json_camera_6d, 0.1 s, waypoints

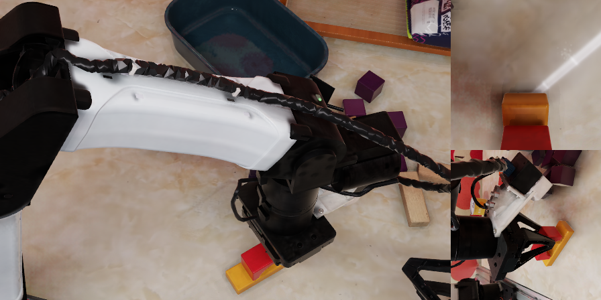R 189 125 557, -59 -31 75, 49 60 63, 44. L 64 113 703, 0 54 84, 52 72 -46, 27. Camera 699, 0 -54 -84
{"right": {"position": [0.189, 0.125, 0.557], "rotation": [0.648, -0.734, 0.202, 0.485, 0.603, 0.633], "gripper": 0.044}, "left": {"position": [0.064, 0.113, 0.703], "rotation": [0.855, -0.436, 0.281, 0.519, 0.718, -0.464], "gripper": 0.027}}

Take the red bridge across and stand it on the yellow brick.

{"right": {"position": [0.189, 0.125, 0.557], "rotation": [0.647, -0.737, 0.199, 0.489, 0.600, 0.633], "gripper": 0.045}, "left": {"position": [0.063, 0.115, 0.705], "rotation": [0.856, -0.431, 0.286, 0.517, 0.722, -0.460], "gripper": 0.048}}
